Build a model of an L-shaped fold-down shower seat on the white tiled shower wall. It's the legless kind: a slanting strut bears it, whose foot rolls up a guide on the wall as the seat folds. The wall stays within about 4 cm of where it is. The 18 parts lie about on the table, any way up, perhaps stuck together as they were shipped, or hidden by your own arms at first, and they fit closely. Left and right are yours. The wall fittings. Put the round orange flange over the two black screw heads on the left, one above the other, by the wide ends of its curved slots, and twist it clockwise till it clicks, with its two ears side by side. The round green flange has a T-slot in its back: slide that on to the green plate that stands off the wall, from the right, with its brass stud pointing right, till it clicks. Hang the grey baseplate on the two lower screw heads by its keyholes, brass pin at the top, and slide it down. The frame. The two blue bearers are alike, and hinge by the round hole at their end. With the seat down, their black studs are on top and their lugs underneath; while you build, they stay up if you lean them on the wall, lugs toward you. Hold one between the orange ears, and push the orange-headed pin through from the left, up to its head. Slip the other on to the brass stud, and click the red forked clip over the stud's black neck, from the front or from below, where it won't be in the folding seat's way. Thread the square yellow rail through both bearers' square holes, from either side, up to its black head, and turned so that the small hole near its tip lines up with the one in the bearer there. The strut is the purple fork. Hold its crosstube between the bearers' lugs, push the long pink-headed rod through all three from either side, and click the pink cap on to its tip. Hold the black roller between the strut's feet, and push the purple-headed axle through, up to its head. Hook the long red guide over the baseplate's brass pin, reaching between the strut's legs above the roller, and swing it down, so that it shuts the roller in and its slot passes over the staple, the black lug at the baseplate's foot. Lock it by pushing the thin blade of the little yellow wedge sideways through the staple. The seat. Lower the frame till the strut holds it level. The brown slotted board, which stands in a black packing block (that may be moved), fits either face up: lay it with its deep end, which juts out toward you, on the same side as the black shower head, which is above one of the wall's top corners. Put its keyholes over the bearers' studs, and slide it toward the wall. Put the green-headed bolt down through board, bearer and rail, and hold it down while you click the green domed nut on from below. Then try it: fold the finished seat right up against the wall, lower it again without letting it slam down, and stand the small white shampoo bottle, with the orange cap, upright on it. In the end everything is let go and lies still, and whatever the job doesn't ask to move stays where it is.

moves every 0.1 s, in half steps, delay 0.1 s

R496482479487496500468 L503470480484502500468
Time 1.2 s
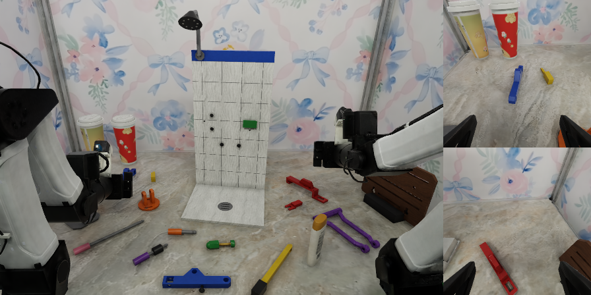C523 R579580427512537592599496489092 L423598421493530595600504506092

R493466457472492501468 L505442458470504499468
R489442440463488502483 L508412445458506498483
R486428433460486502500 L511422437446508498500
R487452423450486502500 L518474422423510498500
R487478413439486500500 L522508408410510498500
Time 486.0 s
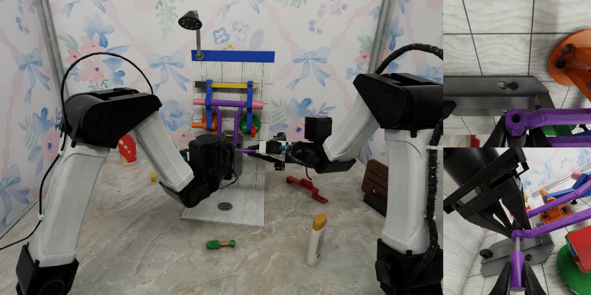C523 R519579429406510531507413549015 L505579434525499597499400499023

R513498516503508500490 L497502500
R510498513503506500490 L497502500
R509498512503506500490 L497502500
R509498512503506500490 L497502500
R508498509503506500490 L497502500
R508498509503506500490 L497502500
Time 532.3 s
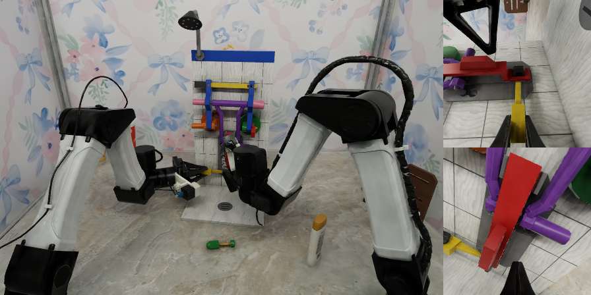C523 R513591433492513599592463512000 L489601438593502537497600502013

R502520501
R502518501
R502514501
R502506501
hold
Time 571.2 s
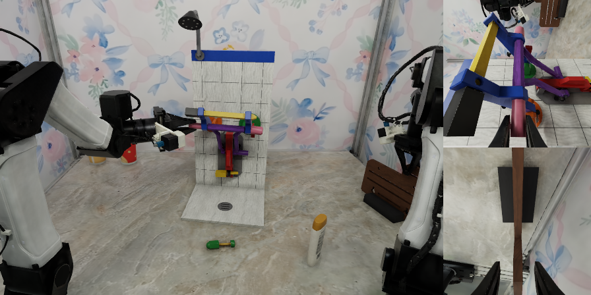C523 R624584407502600491595501532038 L483560420593501536500600498015

R499504504 L498528496
R498504503 L497526498
L497516498
L498510499506496499500
L497506498507498498500
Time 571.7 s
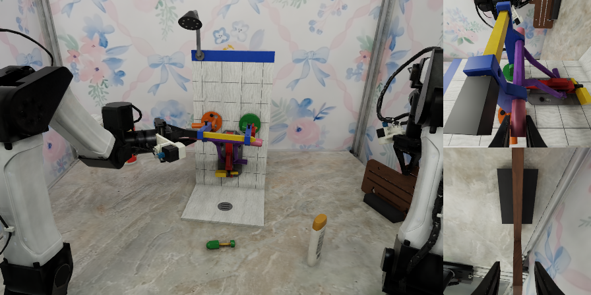C523 R623585408503600491595500533038 L483565420593502536499600497015

L497508498507498498500
L497512500506496499500
L498510499506496499500
L498510499506496499500
L497510500506496499500
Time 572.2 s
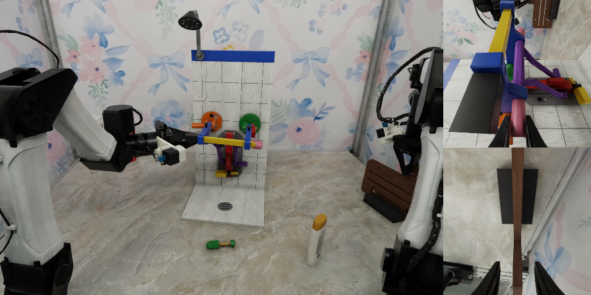C523 R624585408503600491595500532038 L483567420593501536500600498015

L496510499
L496508499
L496510499
L496510499
L496510499
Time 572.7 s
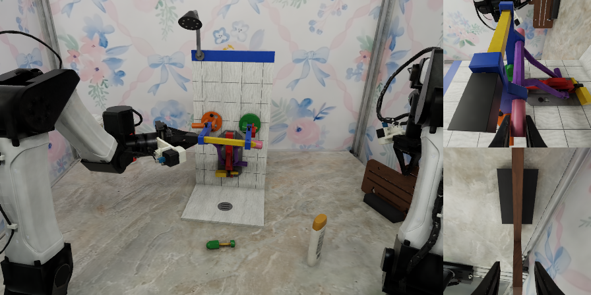C523 R624585408503600491595500532038 L483567420594500535500600500015

L496508499
L497508500
L498506499
L500506500
L500506500
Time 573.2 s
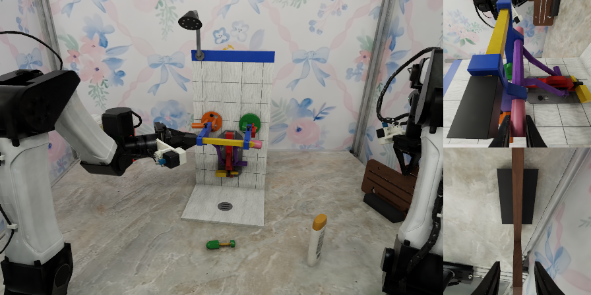C523 R624585408503600491595500532038 L483567420593499537500600502015

L500506500
L500504500
L500504500
L500504500
L500504500
L500504500
L500504500
L500504500
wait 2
L500504500
hold
R500500500500500500463 L500502500497500500514
R500500500500500500463 L500502500497500500512
R500500500500500500485 L500498497500502500506
R500500500500500500493 L502492494504504498500
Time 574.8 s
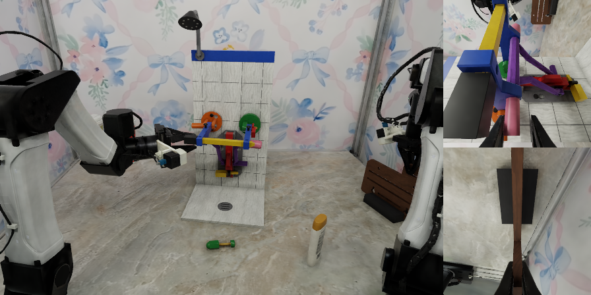C523 R624585408503600491595500532008 L482569421592502539499600498027

R500500500500500500493 L502492494504504498500
R500500500500500500493 L502492494504504498500
L501492496
L501492496
L502494497
L502496497
hold
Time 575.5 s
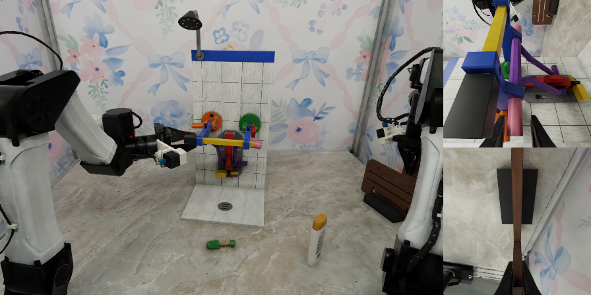C523 R624585408503600491595500532008 L482568420593500538500600500027

hold
hold
hold
hold
R501482498 L475502493
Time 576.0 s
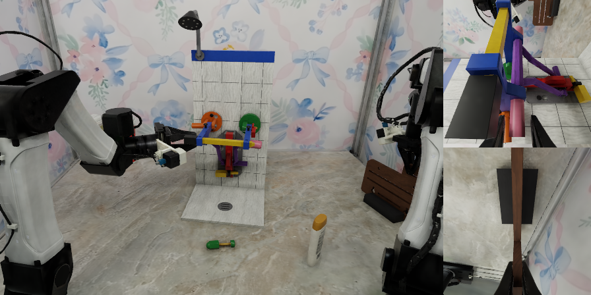C523 R624585408503600491595500532008 L482568420593500537500600500027

R502464497504500501493 L451504485500498500500
R503442500515500504493 L439498475496494502500
R503422500527500508493 L437484471494492501500
R488412503540502514493 L451474469483484502500
R478402503550504517493 L465468470473478502500
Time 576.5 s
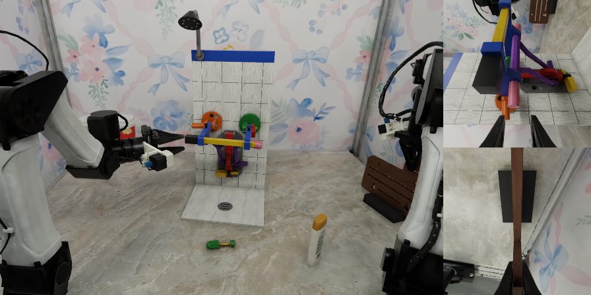C523 R624581407500600495595502531008 L473567416591501542500600497027

R445406505548510520493 L476472476468476502500
R417424506541514522493 L478482486465474503500
R404446509530518526493 L482498494460472502500
R400454511527522527493 L484500498459472503500
R400450513529526528493 L486490499462472503500
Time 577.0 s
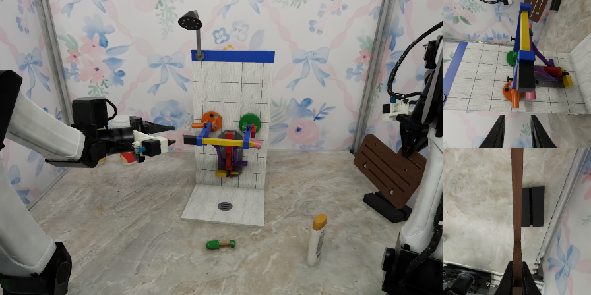C523 R612571406488599512597509524008 L469561411584510553501598480027

R407444511531526525493 L488482499466474504500
R412434512534528524493 L492472501468474502500
R410430514534530524493 L493472502466472504500
R419434515534528524493 L495474503469474504500
R419432513536528526493 L499470504469474504500
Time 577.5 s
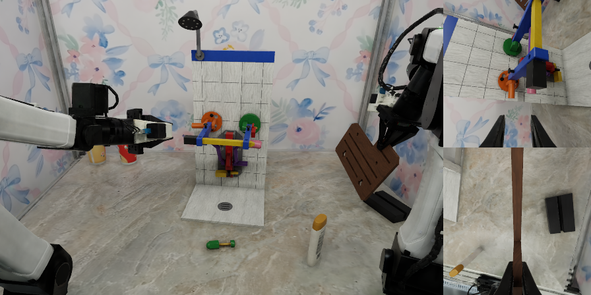C523 R595565404478595524597520510008 L469557411577522560503593462027

R420428514537530527493 L501468506466474504500
R428430514535526523493 L502468507469476504500
R425422518539526525493 L505462509468474505500
R425418518540528527493 L510466510464474507500
R434424517539524525493 L510474510468476508500
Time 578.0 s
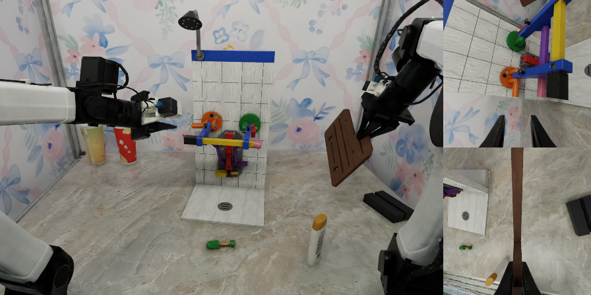C523 R581558403472588538595531498008 L472550413569535564506584446027

R434418517543526526493 L508474509465474508500
R432414518545528527493 L506476505463472512500
R441420520541524525493 L506476505468476508500
R441414520544526525493 L502472497469474511500
R443410521547530527493 L496474489465472513500
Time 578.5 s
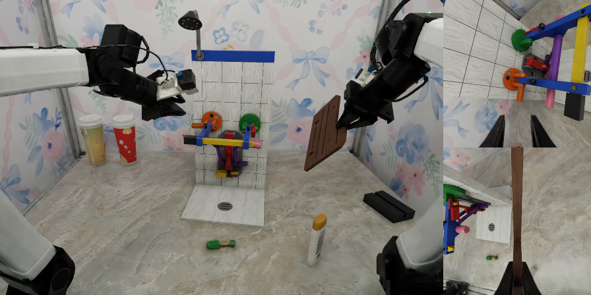C523 R567550401467578553589544491008 L476544415559550563511573432027

R453420521543526523493 L496476489471476511500
R451410520547528527493 L489474479470472512500
R447406525551534530493 L481480470465470513500
R456414524546528526493 L484482475471476511500
R453408521548532533493 L480492480481482508500
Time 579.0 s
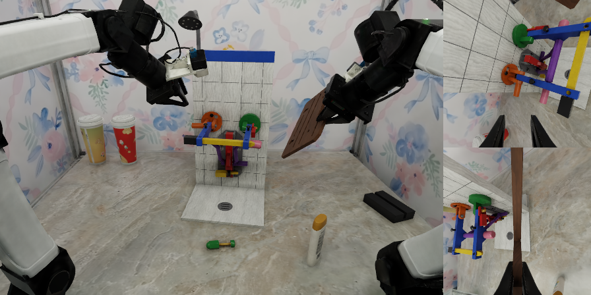C523 R552546398464568564583555489008 L478536413548563561517561423027

R452404526552538538493 L481508482488488509500
R463412524548532533493 L487504487493494505500
R457408522549534538493 L492494494
R457402525552542544493 L495488496
R461406520548534540493 L497486498
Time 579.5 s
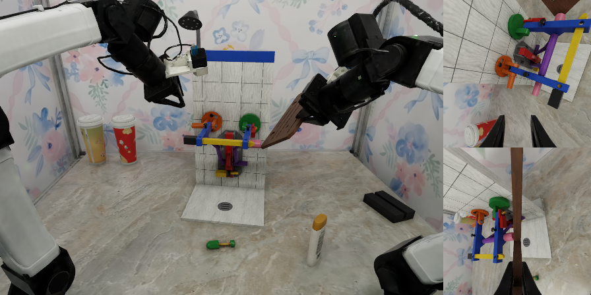C523 R542546398470557576577562484008 L476539411543569558519556419027

R450398519550532552493 L500486500
R437384522556534564493 L500492500
R437382522555526563493 L500496500
R423376523556528574493
R437362525552520576493
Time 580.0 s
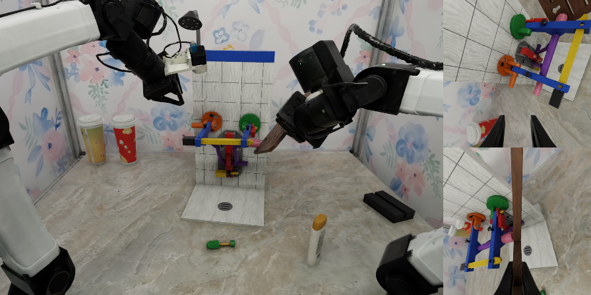C523 R536552396483550585576562479008 L476538411543568559520557420027

R446354524549512574493
R454346523545504576493
R456344521543500575493
R454344520543500575493
R454344520543500575493
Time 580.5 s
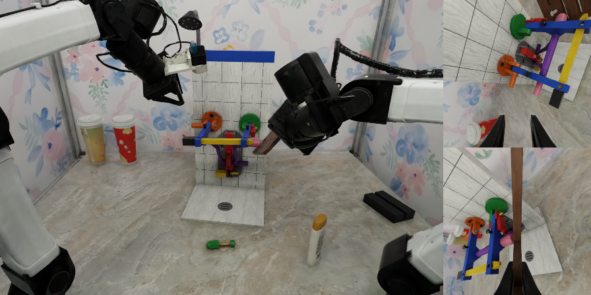C523 R534554397487547587574563477008 L476538411543568559520557420027

R454344520543498572493
R454344520543498572493
R453344521543498572493
R453344521543498572493
R454344520543498572493
R454344520543498572493
R454344520543498572493
R500500500500500500493 L500500500
hold
R497496500
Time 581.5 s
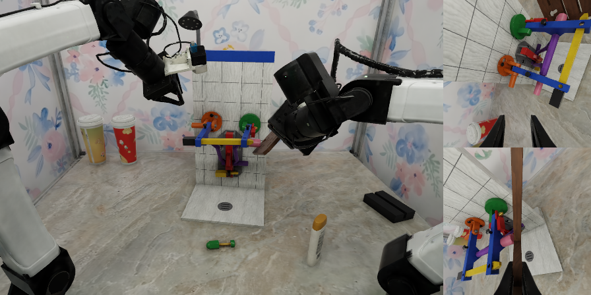C523 R534556396488549586576561476008 L476538411543568559519557420027

R498480503507500508493
R498468503509502512493
R498466506510502513493
R498464506511502511493
R498464506511502511493
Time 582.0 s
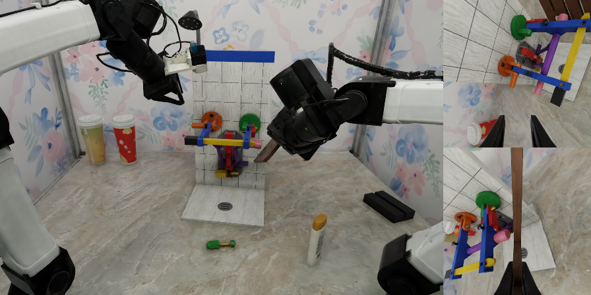C523 R534558396488552585577559475008 L476537411543568559519557420027

R498466506511502511493
R499472504508502509493
R499480504506502505493 L500504500
R500486503 L500504500
R500488503
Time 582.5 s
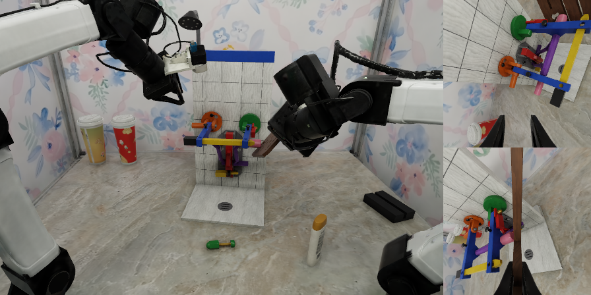C523 R534555396487548586574563476008 L476537411543568559519557420027

R500490503
R498490503
R498490503
R498492503
R499494502
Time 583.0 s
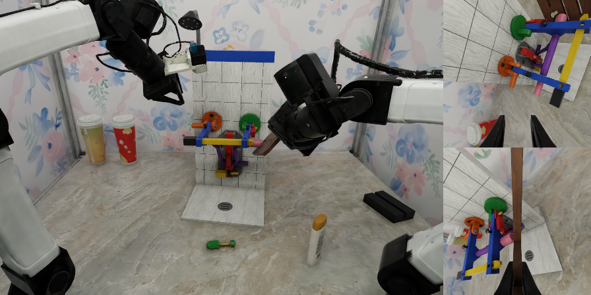C523 R534554397487548587574563477008 L476537411543568559519557420027

R497496500
R499496502
R512498497
R529500492
R551496484
R564494477
R567482486506504502493
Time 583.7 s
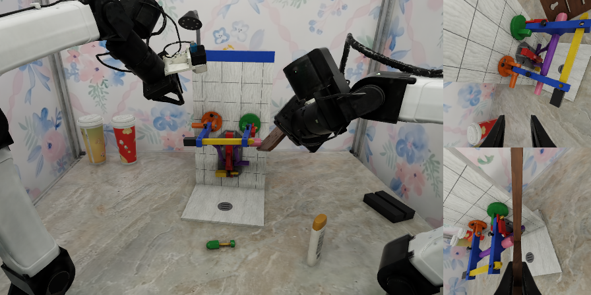C523 R540549395487543589571567478008 L476537411543568559519557420027

R558478497508506499493
R537470508515508497493
R515454517523510500493
R483442509529510508493
R462436500534512514493
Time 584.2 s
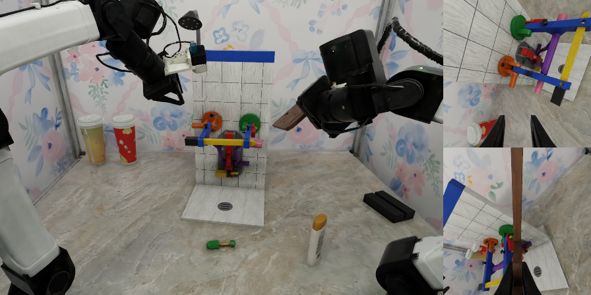C523 R547537396491528595566574484008 L476537411543568559519557420027

R436452491532510520493
R429472490527512524493
R451494494518514516493
R448516495512514517493
R441532494508512519493
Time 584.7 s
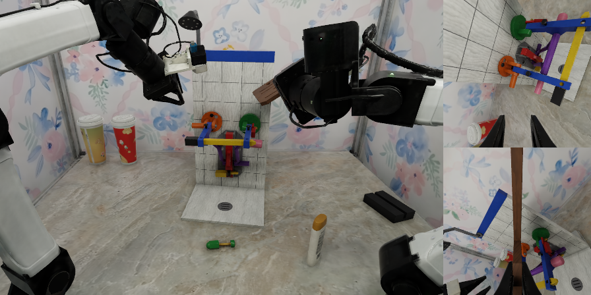C523 R533526394491508599553585497008 L476537411543568559519557420027

R448536495506508515493
R440548496505504517493
R436552498505504519493
R441548497503502515493
R433556498500500516493
